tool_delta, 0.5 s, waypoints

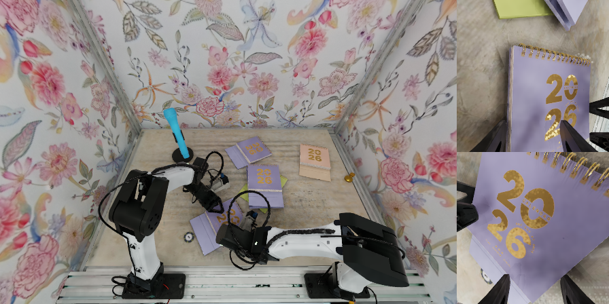R 4 763 216, -35 84 41, 75 51 -42, 52. L -40 764 329, 58 79 -22, 45 -53 -71, 54. Camera 798, 0 77 64, 100 0 0

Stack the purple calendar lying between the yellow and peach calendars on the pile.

R540434515511505512499 L495491474499513474499
